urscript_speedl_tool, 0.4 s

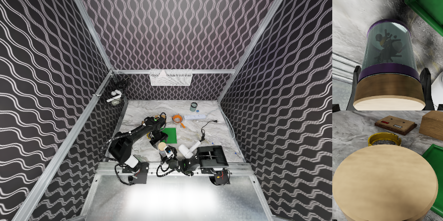R -17 835 249, -59 30 75, 78 -2 62, 93. L -45 775 276, 26 91 -33, 78 0 63, 90. Camera 887, -1 78 63, 100 1 0

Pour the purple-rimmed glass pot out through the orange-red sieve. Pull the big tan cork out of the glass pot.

speedl(in_tool([-0.002, 0.001, 0.029, 0.00, 0.00, 0.00]), a=5) # right
rq_move(0) # right
speedl(in_tool([-0.001, -0.007, 0.029, 0.00, 0.00, 0.00]), a=5) # left
rq_move(5) # left
